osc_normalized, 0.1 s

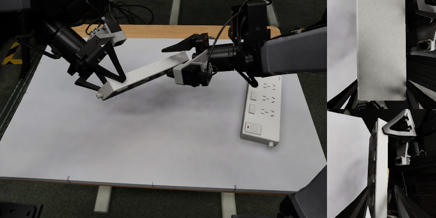R 333 -65 151, 14 95 -28, 46 19 87, 55. L 267 57 151, -34 -72 -60, -29 -53 80, 88. Camera -76 -89 552, 57 6 -82, 6 -100 -4

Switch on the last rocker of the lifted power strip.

[0.003, 0.002, -0.002, 0.000, 0.000, 0.000, -0.23, 0.004, 0.010, 0.001, 0.003, 0.002, 0.006, -0.01]
